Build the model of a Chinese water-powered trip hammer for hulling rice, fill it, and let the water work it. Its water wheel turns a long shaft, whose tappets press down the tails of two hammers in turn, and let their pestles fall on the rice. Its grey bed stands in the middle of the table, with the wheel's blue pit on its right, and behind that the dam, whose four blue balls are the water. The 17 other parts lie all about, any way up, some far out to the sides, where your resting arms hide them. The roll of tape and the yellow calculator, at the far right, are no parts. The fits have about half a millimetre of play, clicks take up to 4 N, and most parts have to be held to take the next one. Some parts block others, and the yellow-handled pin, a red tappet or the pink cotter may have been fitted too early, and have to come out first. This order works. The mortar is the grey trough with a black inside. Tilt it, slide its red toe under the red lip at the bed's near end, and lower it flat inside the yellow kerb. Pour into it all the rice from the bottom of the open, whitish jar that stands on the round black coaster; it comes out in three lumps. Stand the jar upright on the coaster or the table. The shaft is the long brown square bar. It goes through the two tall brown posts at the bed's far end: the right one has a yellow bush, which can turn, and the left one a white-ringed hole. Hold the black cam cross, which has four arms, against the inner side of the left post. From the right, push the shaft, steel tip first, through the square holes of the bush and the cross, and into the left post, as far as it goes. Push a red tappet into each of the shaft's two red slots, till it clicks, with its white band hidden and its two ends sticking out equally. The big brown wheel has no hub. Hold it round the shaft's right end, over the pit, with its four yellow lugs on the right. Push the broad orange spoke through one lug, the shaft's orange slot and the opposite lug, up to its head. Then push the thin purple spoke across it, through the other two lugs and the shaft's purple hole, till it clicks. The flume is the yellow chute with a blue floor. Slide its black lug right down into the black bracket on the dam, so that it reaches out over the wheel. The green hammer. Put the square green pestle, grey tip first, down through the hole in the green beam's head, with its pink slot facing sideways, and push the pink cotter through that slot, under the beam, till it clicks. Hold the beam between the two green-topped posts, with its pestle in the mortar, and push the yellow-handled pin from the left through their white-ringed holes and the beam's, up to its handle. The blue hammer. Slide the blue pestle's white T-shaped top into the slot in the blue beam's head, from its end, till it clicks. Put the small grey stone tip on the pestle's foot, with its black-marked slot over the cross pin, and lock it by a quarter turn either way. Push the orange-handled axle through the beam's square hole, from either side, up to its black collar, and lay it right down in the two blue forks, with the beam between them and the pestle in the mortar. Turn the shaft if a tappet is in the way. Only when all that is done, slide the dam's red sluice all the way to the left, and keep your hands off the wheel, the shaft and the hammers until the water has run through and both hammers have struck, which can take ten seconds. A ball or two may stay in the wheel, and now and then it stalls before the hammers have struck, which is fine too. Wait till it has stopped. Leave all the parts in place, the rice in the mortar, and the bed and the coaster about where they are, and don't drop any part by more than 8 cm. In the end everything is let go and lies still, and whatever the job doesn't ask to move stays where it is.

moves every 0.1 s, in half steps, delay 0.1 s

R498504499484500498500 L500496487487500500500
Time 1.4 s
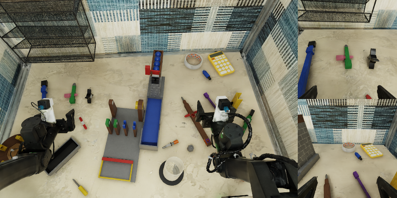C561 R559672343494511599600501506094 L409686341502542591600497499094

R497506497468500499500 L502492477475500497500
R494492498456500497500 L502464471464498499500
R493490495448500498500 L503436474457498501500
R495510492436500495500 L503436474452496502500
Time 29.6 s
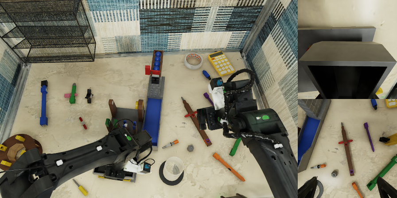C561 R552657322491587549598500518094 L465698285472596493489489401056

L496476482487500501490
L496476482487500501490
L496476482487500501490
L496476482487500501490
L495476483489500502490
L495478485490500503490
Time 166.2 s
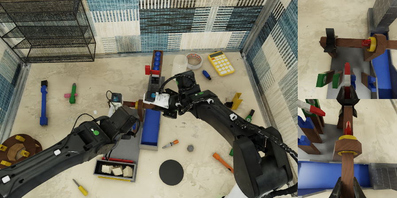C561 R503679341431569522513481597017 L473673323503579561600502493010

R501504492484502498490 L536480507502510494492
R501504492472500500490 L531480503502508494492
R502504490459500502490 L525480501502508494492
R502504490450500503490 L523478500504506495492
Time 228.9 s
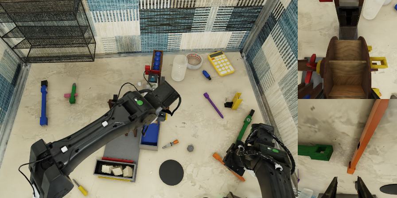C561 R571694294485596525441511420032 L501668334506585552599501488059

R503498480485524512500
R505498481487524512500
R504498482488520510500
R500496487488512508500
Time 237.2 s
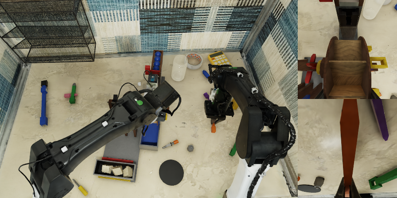C561 R564695330499597475600499494007 L501668334506585552599501488059

R498506529497438501493
R498508527496438500493
R498508529496438500493
R498510529496436500493
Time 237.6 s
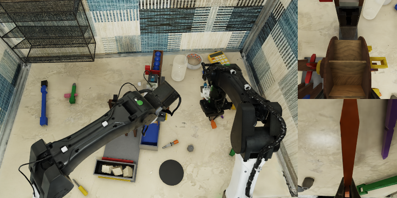C561 R563696335506597476597499523007 L501668334506585552599501488059

R498512529496438500493
R499508521495454502493
R499514515497470501493
R498518510497482501493
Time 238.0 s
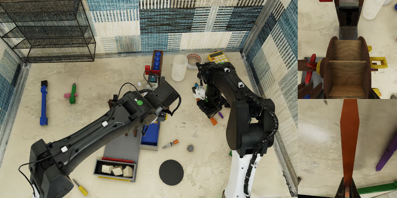C561 R563698338512597477589500546007 L501668334506585552599501488059

R497522509499488502493
R495526507499490502493
R494530504497492501493
R495530502497492503493
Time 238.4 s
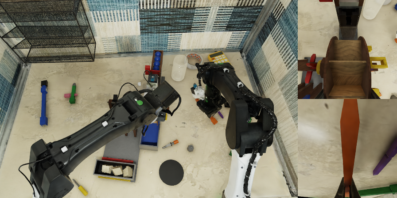C561 R563699339514597479586499551007 L501668334506585552599501488059

R495530502497494503493
R495524502497494503493
R495518502
R496514500
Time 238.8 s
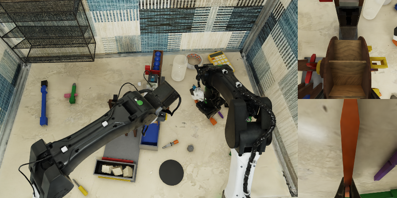C561 R563702339514597479585499552007 L501668334506585552599501488059

R494512500
R494512500
R494510498
R496506499
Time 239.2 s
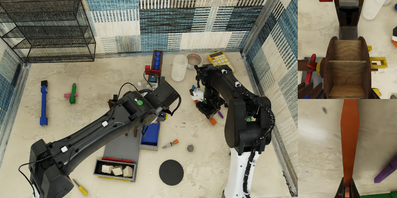C561 R563703339514597478585500553007 L501668334506585552599501488059

hold
hold
R497504501
R499510504
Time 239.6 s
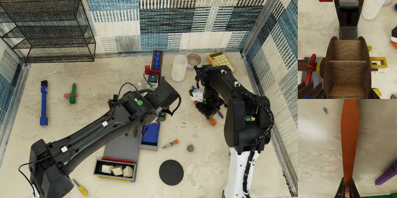C561 R563704339514596478584500554007 L501668334506585552599501488059

R497514501
R498516499
R499510497
R499508497
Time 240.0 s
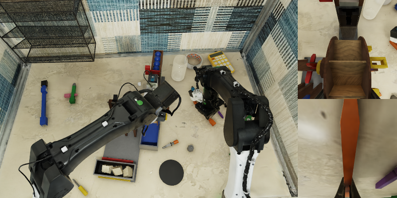C561 R563705340514596478584500554007 L501668334506585552599501488059

R499508497
R500500500
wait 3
R500500500500500500523
R500500500500500500523
R500500500500500500517
hold
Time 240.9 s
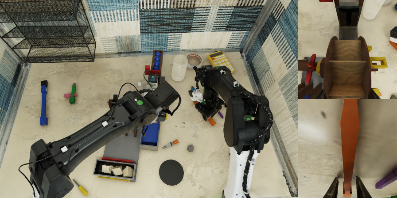C561 R563705340514596478584500554029 L501668334506585552599501488059

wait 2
R497484501
R497468503
R493442508506500507500
R490422511512500513500
R498432499527500519500
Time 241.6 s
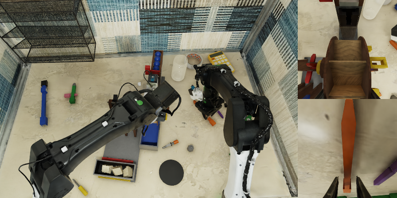C561 R562703340513597478584501554029 L501668334506585552599501488059

R510440491541502522500
R516452487552502526500
R518466502558502528500
R513478518563500532500
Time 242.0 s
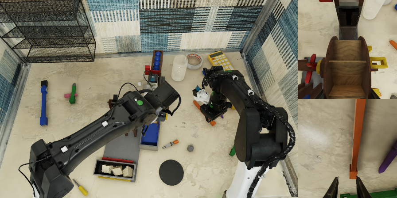C561 R564697334503599490584503553029 L501668334506585552599501488059

R509482522565498532500
R506478524567498531505
R507470528567498531505
R506466530570498530500
